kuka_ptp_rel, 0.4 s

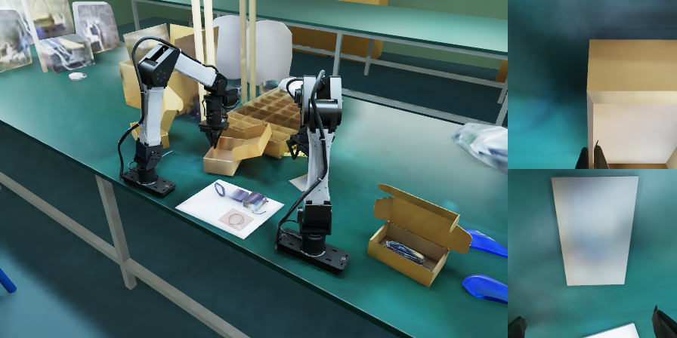R joints 29 109 83 -66 -2 56, 296 -134 86, -5 2 -100, -45 -90 1, 91. L joints -14 103 68 -63 6 -31, 266 224 59, -16 -5 -99, 30 -95 1, 3. Camera -732 -579 785, 71 44 -55, 53 -85 0

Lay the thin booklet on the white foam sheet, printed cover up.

R: PTP_REL {A1 -1.03, A2 1.53, A3 -6.23, A4 6.34, A5 -1.50, A6 -1.43}
R: GRIP(91.6)
L: PTP_REL {A1 -0.03, A2 -1.23, A3 2.16, A4 -3.47, A5 0.00, A6 -0.03}
L: GRIP(83.4)
